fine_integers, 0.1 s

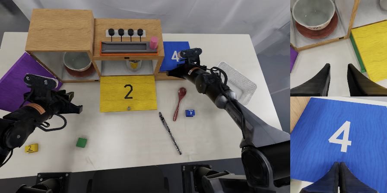R 464 -229 129, 66 10 -75, 14 -99 -1, 0. L 318 205 209, 61 -18 -77, -28 -96 0, 21. Camera 150 -6 707, 29 -10 -95, -5 -99 9
46422,-22932,12874,-28741,-2039,-10955,0,31812,20452,20885,28374,-4133,10239,2066

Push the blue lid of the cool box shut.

46064,-22924,9856,-28918,-2191,-10583,54,31981,20488,20923,28350,-4164,10298,2140
